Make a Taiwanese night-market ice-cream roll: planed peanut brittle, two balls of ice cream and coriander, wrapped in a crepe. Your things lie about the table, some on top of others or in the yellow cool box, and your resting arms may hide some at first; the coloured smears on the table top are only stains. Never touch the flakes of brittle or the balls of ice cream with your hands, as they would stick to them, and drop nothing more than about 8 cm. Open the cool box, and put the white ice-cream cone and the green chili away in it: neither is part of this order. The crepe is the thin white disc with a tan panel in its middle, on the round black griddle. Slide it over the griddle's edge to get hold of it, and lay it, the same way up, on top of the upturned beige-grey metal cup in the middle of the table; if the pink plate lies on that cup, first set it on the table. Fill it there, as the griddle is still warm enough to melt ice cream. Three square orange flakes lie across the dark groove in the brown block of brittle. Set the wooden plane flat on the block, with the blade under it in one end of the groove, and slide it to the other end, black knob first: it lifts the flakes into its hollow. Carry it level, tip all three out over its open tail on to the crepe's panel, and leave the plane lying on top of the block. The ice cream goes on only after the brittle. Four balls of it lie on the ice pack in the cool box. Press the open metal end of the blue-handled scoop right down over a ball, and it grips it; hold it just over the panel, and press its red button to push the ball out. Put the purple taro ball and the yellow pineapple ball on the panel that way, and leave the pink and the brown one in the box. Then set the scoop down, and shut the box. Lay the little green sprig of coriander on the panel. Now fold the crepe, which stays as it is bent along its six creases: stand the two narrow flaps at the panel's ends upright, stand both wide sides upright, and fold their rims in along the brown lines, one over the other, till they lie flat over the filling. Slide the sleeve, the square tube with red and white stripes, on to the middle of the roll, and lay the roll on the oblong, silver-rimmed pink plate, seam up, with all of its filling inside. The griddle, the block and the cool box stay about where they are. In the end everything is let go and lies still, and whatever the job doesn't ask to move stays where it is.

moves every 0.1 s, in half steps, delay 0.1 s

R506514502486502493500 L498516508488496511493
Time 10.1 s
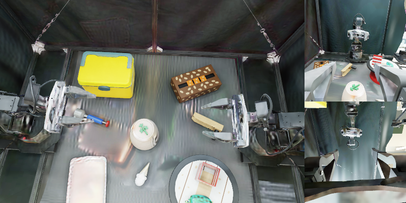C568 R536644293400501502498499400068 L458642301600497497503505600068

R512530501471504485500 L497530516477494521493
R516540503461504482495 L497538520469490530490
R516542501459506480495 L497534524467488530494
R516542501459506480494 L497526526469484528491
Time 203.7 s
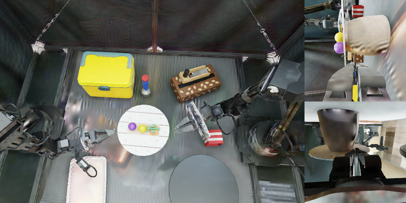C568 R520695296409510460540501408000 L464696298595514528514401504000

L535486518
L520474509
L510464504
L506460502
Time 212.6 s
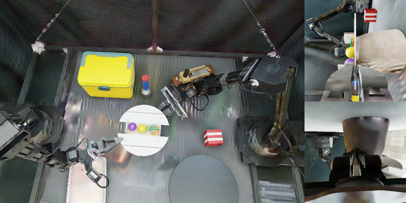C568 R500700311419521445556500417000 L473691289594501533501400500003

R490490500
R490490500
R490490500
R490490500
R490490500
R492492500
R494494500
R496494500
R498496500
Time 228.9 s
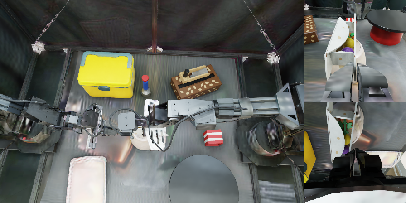C568 R492672289463593497509500400000 L473687294591540493506504600003

R498490508 L500500496
R498490508 L500500496
R498490506 L500500496
R498490506 L500500496
R498490506 L500500496
R498492504
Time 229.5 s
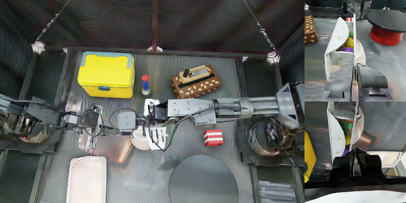C568 R492672290463593497509500400000 L473687294591540493506504600003

R500496502
hold
hold
hold
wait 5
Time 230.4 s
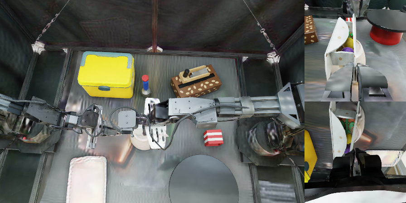C568 R492671290462593497508500400000 L473687293591540492507504600003

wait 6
R502508504500496500500
R502518508502492498500
R505522518502494498500
R505522526
R506522532
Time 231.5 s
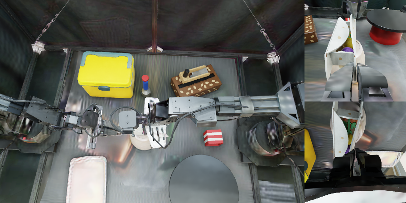C568 R492672291462592496511501401000 L473687293591540492507504600003

R506520532
R505518522
R505518518
R503516518
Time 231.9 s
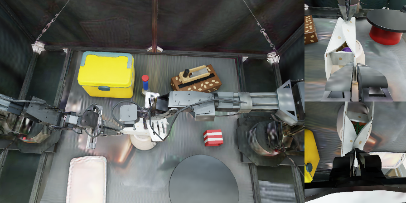C568 R493674296462592497511501401000 L473687293591540492507504600003

R505516518
R505516514
R504514506
R502514500
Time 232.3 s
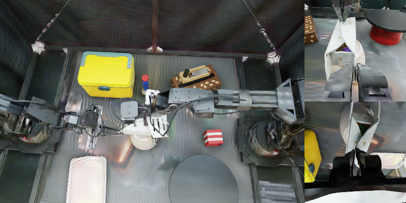C568 R493674298461592497511501401000 L473687293591540492507504600003

R502518498
R502522498
R504528496
R504530494
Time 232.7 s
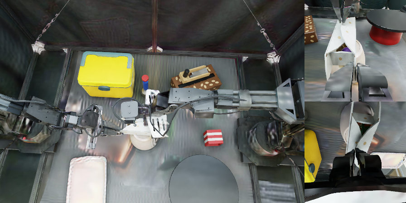C568 R493675299461592497511501401000 L473687293591540492507504600003

R504526494
R502520494
R502520494
R502520494
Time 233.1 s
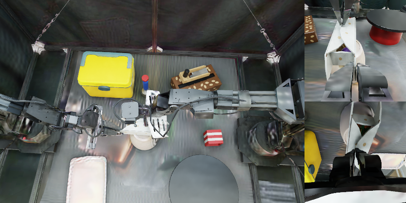C568 R493676299461592497510501401000 L473687293591540492507504600003

R502520494
R502520494
R502518494
R502518494
R504516496
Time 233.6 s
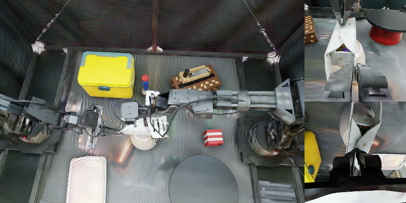C568 R493677299461592497510501401000 L473687293591540492507504600003

R504510496
R502508498
R504508498
R504508498
R504508498
R504508498
R504508498
R504508498
R502508498
R502508498
R502506498
R502506498
R502506498
R502506498
R502506498
R502506498
R502506498
R502506498
R510472498498496498514
R518438499496490500506
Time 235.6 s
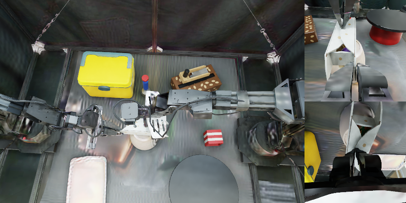C568 R493677298462592496511501401001 L473687293591540492507504600003

R538446502494478504507
R551456512493468512500
R563478517489466515512
R567490519487466513509
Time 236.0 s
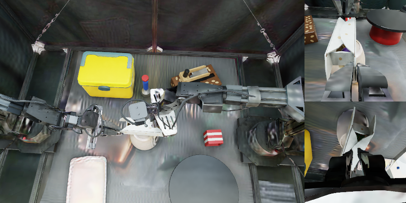C568 R501673298464592487529498404010 L473687293591540492507504600003

R567494513486466511513
R569498511484464509509
R568502509484464509513
R569504511484464507509
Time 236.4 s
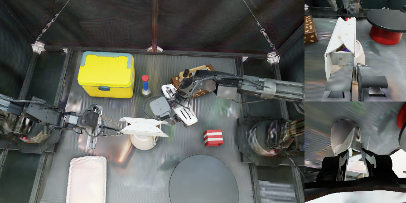C568 R513674300464589471552493415026 L473687293591540492507504600003

R569510511484464505513
R568514509484464503509
R567516509482464503513
R566518507482462503509
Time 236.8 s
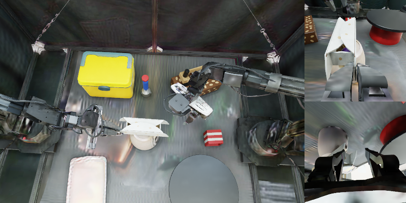C568 R525677302471585455572488431041 L473687293591540492507504600003

R564522507482462501513
R566530507484462497509
R564534507484462495513
R567534509484462495509
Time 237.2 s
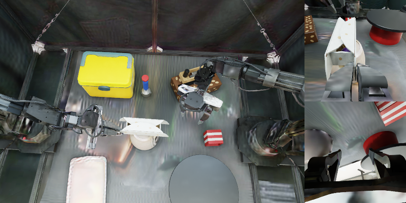C568 R536682303483580443587484453057 L473687293591540492507504600003

R565536509484462493508
R567536509484462493500
R560536507486464493500
R552530507488468493500
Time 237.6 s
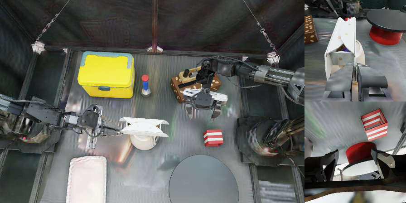C568 R547688305501575434595480477066 L473687293591540492507504600003

R544524506490474492500
R530514505492484494500
R526510503494488494500
R524510503494488494500
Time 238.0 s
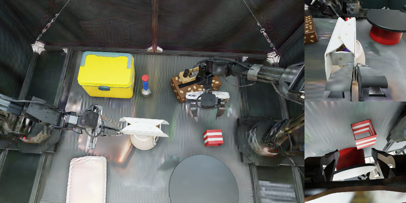C568 R553693306512572432597476493066 L473687293591540492507504600003

R524510503494488494500
R522508503494490494500
R522508503494490496500
R520508503496490496500
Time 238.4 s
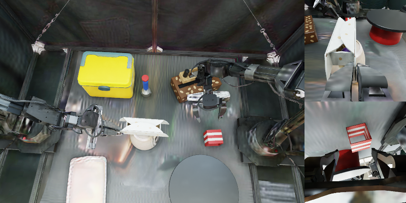C568 R556694306519571432597475500066 L473687293591540492507504600003

R520508503496490496500
R516504501496492496500
R512500501496496496500
R508498500
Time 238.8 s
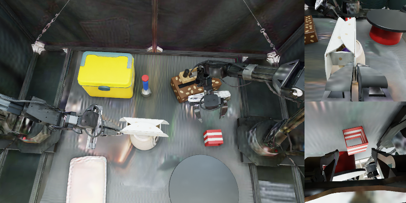C568 R559696306523570432596474506066 L473687293591540492507504600003

R506498500
R506498500
R506498500
R506498500
R506498500
R506498500
R504498502
hold
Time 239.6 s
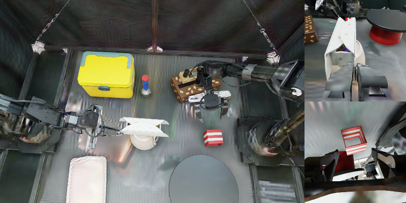C568 R559696306524569431596473506066 L473687293591540492507504600003

hold
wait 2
R504510490
R507522478
R509530470500502500500
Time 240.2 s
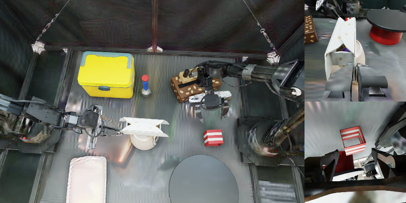C568 R560697306524568431596472506066 L473687293591540492507504600003

R508534466
R513528469
R521522473
R519522475501500512500
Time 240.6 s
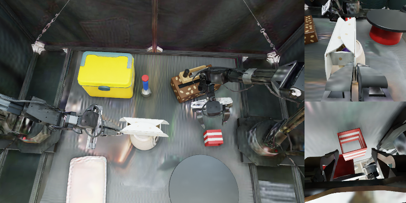C568 R562701302523568431596472505066 L473687293591540492507504600003

R513522473501500524500
R505522472499500530500
R499522476499502528500
R499518480499504522500
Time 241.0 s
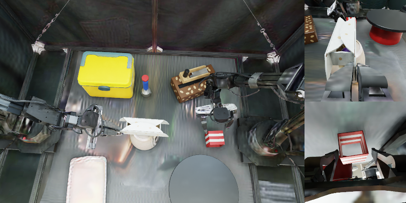C568 R565706297515570430599485507066 L473687293591540492507504600003

R497514484501504516500
R497512486501502512500
R497512486500502510500
R497512486500502510500
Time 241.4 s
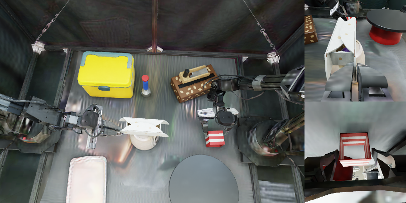C568 R564709294507571430600495506066 L473687293591540492507504600003

R497512486500502510500
R497510488500500506500
R500504492
R500502494
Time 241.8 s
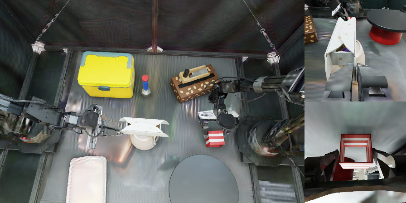C568 R564711293503571430600500505066 L473687293591540492507504600003

R500502496500500500483
R502502496500500500483
R502500496500500500490
R500500496500500500492
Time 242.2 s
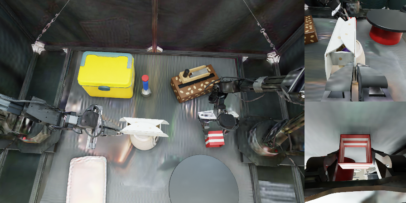C568 R564711293503571430600501505058 L473687293591540492507504600003

R502500496500500500492
R502500496500500500492
R502500496
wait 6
R494468500500508500490
R492434500500516500490
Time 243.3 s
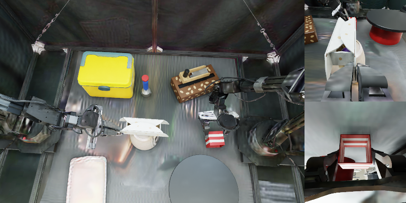C568 R564710292503571430600501504058 L473687293591540492507504600003

R486424501498528500490
R482432505498538500490
R478440507498544500490
R476444507498546498490
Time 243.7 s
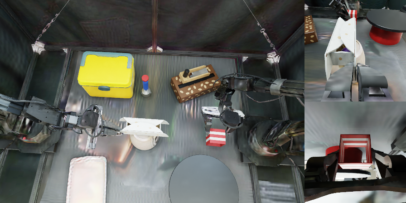C568 R562698292491571430599501487058 L473687293591540492507504600003

R474444507496546500490
R472444507498546500490
R470446509496546500490
R466446510496546500490
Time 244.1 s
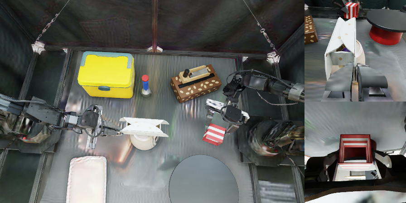C568 R558689293473571435592500461058 L473687293591540492507504600003

R463448512498546502490
R459450512498546502490
R453454512498546502490
R449456512498544502490
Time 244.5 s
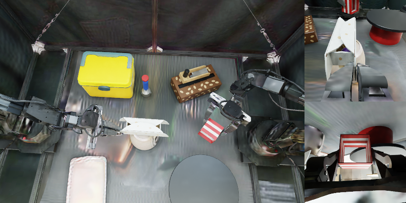C568 R552680294456570444577498436058 L473687293591540492507504600003

R441468515500544504490
R435478519500544506490
R433496519500544504490
R435510517500544504490
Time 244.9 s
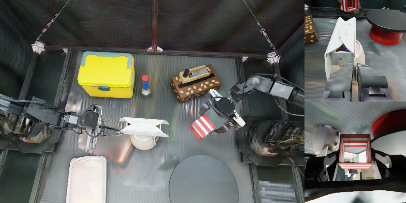C568 R543676296442570458557498418058 L473687293591540492507504600003

R443522515500542502490
R451526512498538502490
R462524510498530502490
R468520510498522502490
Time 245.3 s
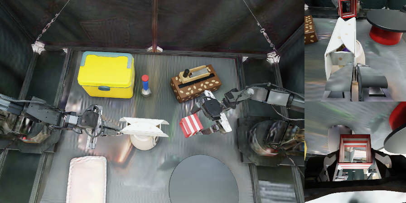C568 R534679297432569473536499407058 L473687293591540492507504600003

R472518507500516500490
R476516507498514500490
R478514505500512500490
R480512505498512500490
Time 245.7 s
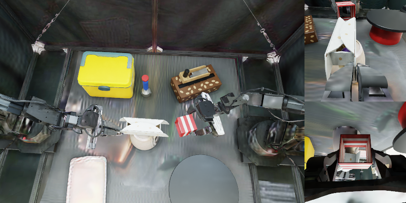C568 R531682298430568480527499404058 L473687293591540492507504600003

R480512505500510500490
R482512505500510500490
R484510505498508500490
R488506503
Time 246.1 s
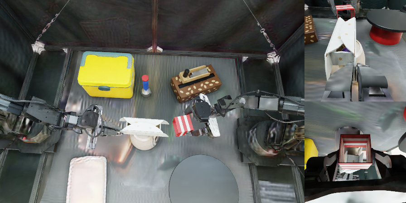C568 R528684299429568483522499402058 L473687293591540492507504600003

R492504502
R494502502
R494502502
R494500502
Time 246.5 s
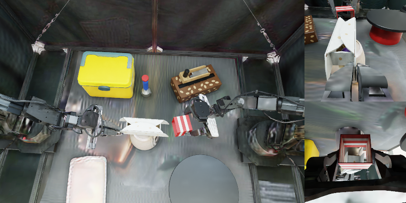C568 R528685299428568484520497402058 L473687293591540492507504600003

R494500502
R494500502
R494500502
R494500502
R494500502
R494500502
R494498502
R496498500
R496496502
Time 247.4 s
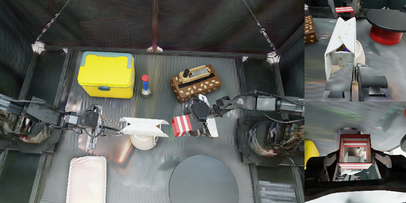C568 R528686299429568484520497402058 L473687293591540492507504600003

R496496502
R490496500502500498490
R482494499502500496490
R476492497
R474492499
R478492497
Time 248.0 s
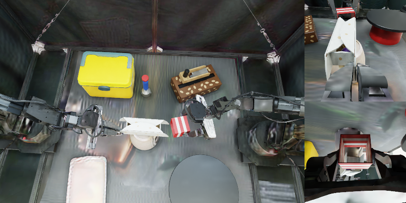C568 R526686298431570484520497402058 L473687293591540492507504600003

R480492495502504502490
R484492493502510502490
R485492489502512502490
R486490491502516502490
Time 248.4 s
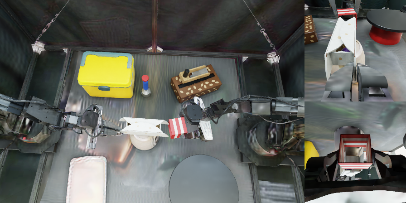C568 R523686297430571486516497401058 L473687293591540492507504600003

R484490493502518502490
R482486495504518504490
R480484497504516504490
R476480501506514504490
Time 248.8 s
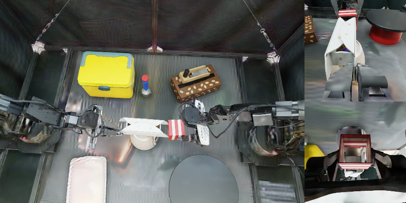C568 R522686295430571495502495400058 L473687293591540492507504600003

R472476503506512504490
R470478505508506504490
R472482505506502504490
R474484507504500504490
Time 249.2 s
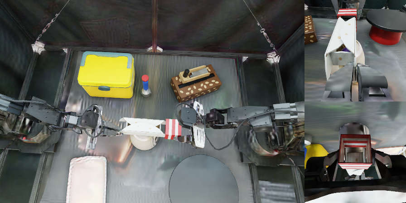C568 R519685295430572501494496400058 L473687293591540492507504600003

R480486505
R486488505
R490490504
R492488504
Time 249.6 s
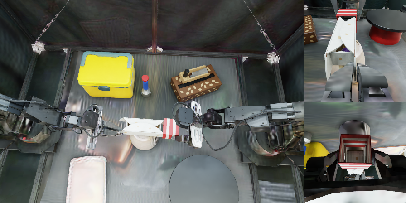C568 R517684296430572502494497400058 L473687293591540492507504600003

R492488504
R492488504
R492488502
R492488504
R494490502
R494490502
R494490502
R494492502
R494492502
R494494502
R496494502
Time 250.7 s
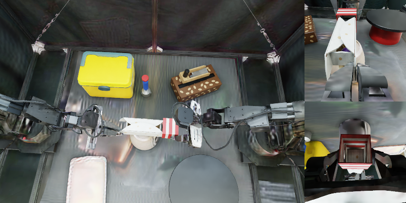C568 R517684296430571502495497400058 L473687293591540492507504600003

R496494502
R496494502
R496494502
R496494502
R496494502
R496496500
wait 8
R496490500502502502490 L500494498
R492480498 L502484500
R486476497 L506478498
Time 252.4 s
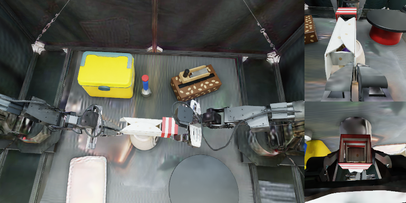C568 R516683296429571503493498400058 L473687293591540492507504600003

R482472497 L508474500
R476480497 L512480499
R468488498 L514488497
R460490500 L520486497
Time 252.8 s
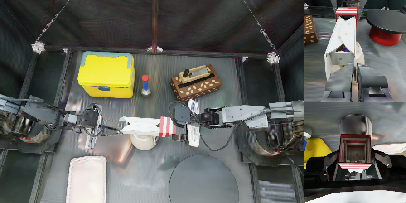C568 R514681296431572503494499400058 L473685293591542492507504600003

R454484502 L528482497502502494498
R460490502 L524488497
R464494502 L522492497
R468496500 L520492499
